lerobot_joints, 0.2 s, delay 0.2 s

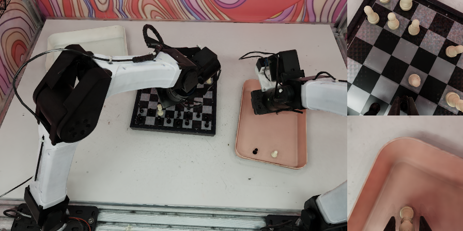R joints 14 91 46 -16 1 0, 347 -222 37, 48 11 -87, 23 -97 0, 25. L joints -47 121 89 -47 -29 -68, 359 39 47, 46 21 -86, 42 -91 0, 7. Camera -126 1 708, 53 4 -85, 5 -100 -1
{"right_j1.pos": 14.1, "right_j2.pos": 91.0, "right_j3.pos": 45.8, "right_j4.pos": -15.6, "right_j5.pos": 0.8, "right_j6.pos": 0.2, "right_grip.pos": 28, "left_j1.pos": -47.2, "left_j2.pos": 120.7, "left_j3.pos": 89.1, "left_j4.pos": -46.7, "left_j5.pos": -28.6, "left_j6.pos": -68.2, "left_grip.pos": 8}

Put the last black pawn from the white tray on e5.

{"right_j1.pos": 14.1, "right_j2.pos": 91.0, "right_j3.pos": 46.0, "right_j4.pos": -15.5, "right_j5.pos": 0.5, "right_j6.pos": -0.1, "right_grip.pos": 28, "left_j1.pos": -47.2, "left_j2.pos": 120.7, "left_j3.pos": 89.0, "left_j4.pos": -46.7, "left_j5.pos": -28.6, "left_j6.pos": -68.2, "left_grip.pos": 0}
